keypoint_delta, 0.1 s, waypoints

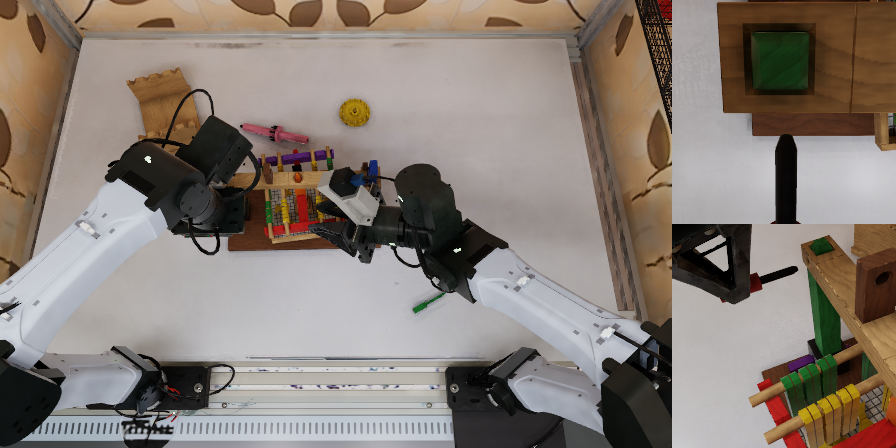R -25 663 239, -90 37 23, 30 15 94, 35. L -183 693 246, 0 99 17, 100 0 2, 12. Camera 856, 0 94 33, 100 0 0

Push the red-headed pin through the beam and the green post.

R500499500500501504498500496 L500502503488501494512501494
